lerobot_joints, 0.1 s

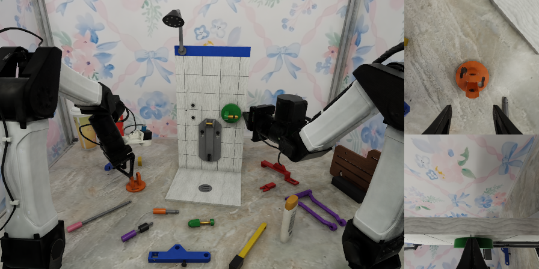R joints 20 87 36 52 -3 89, 420 -140 230, 92 39 1, 1 0 -100, 0. L joints -6 102 74 -51 12 48, 358 234 75, 15 -22 -96, -82 -57 1, 49. Camera -317 18 484, 92 -2 -40, -2 -100 1
{"right_j1.pos": 19.8, "right_j2.pos": 87.4, "right_j3.pos": 36.1, "right_j4.pos": 52.3, "right_j5.pos": -2.6, "right_j6.pos": 89.5, "right_grip.pos": 0, "left_j1.pos": -6.0, "left_j2.pos": 102.3, "left_j3.pos": 73.6, "left_j4.pos": -50.9, "left_j5.pos": 11.7, "left_j6.pos": 47.5, "left_grip.pos": 53}

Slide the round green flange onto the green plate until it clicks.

{"right_j1.pos": 21.2, "right_j2.pos": 89.3, "right_j3.pos": 36.6, "right_j4.pos": 53.2, "right_j5.pos": -2.1, "right_j6.pos": 89.9, "right_grip.pos": 0, "left_j1.pos": -6.0, "left_j2.pos": 102.3, "left_j3.pos": 73.6, "left_j4.pos": -50.9, "left_j5.pos": 11.7, "left_j6.pos": 47.5, "left_grip.pos": 53}
